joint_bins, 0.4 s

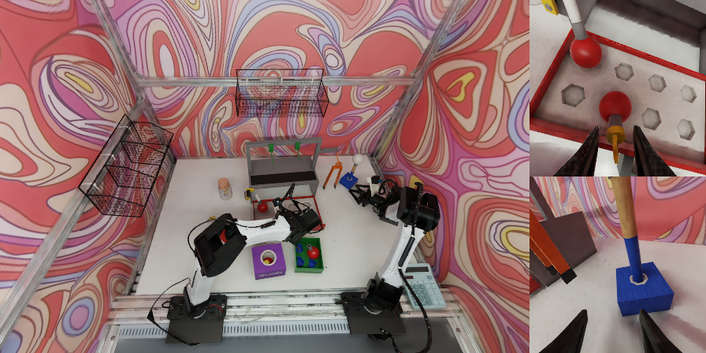R joints -27 135 62 50 -65 -9, 486 -381 35, 75 63 -18, 60 -77 -21, 55. L joints -62 113 79 -38 -39 -79, 291 -10 79, 65 11 -76, 34 -93 16, 38. Camera -140 69 891, 64 -1 -77, -2 -100 -1

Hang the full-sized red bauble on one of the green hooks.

127 126 124 126 127 127 149 128 128 128 128 128 128 104
